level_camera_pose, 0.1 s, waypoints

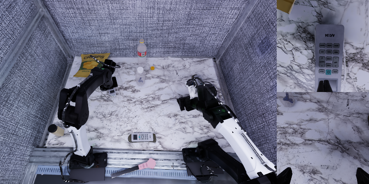R 242 702 377, -21 71 67, 95 0 30, 92. L -206 805 517, -9 96 28, 96 1 27, 0. Camera 882, -2 86 51, 100 3 0
R560676344479571567595500530092 L449701379491596528596501527000

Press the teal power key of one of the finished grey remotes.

R560676344479571567595500531093 L440687359492595529596500527000
